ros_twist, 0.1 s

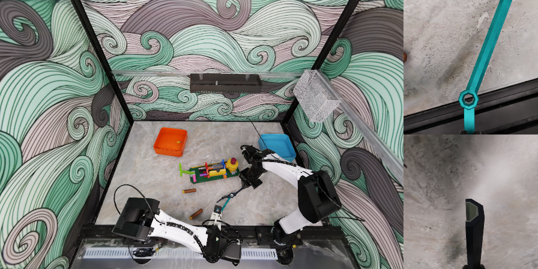R 212 -169 63, -14 21 -97, -81 -58 -1, 7. L 20 -3 62, 48 -14 -87, -26 -97 1, 7. Camera -135 54 887, 65 0 -76, 1 -100 1

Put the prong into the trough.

right_twist: {linear: {x: 0.000, y: 0.000, z: 0.000}, angular: {x: 0.00, y: 0.00, z: 0.00}}
right_gripper: {position: 0.000}
left_twist: {linear: {x: 0.018, y: -0.016, z: -0.001}, angular: {x: 0.00, y: 0.00, z: 0.00}}
left_gripper: {position: 0.000}
